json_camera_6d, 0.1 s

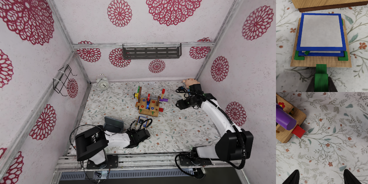R 312 87 839, -22 21 95, 92 -29 27, 61. L 13 294 873, 19 -4 98, 95 27 -17, 16. Camera 891, -1 -64 -77
{"right": {"position": [0.312, 0.087, 0.839], "rotation": [-0.339, -0.931, 0.133, 0.915, -0.294, 0.275], "gripper": 0.061}, "left": {"position": [0.013, 0.294, 0.873], "rotation": [0.261, -0.961, -0.089, 0.947, 0.273, -0.169], "gripper": 0.016}}

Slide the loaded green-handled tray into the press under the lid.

{"right": {"position": [0.312, 0.087, 0.839], "rotation": [-0.339, -0.931, 0.133, 0.915, -0.294, 0.275], "gripper": 0.060}, "left": {"position": [0.034, 0.266, 0.859], "rotation": [0.197, -0.964, -0.181, 0.946, 0.235, -0.222], "gripper": 0.000}}
